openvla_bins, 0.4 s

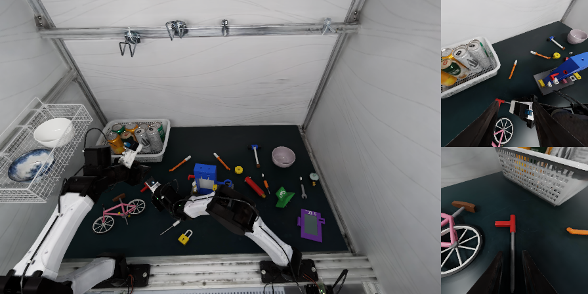R -291 208 941, -66 -14 74, 65 -61 46, 29. L -294 74 778, 38 -13 92, 88 36 -31, 51. Camera 879, -1 -65 -76

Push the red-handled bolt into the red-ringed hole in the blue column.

122 129 135 126 129 127 86 129 128 128 128 129 129 150
